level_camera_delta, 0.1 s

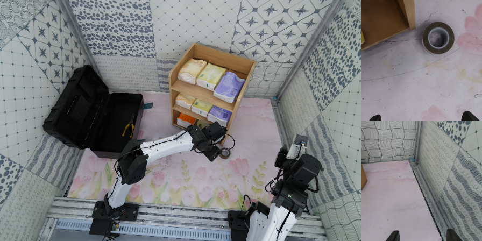R 426 664 329, 42 34 84, 91 -17 -38, 46. L 142 832 410, 34 90 26, 62 -1 -78, 76. Camera 959, 0 82 57, 100 0 0

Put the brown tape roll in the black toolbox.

R500500500500500500499 L558507499508498492503
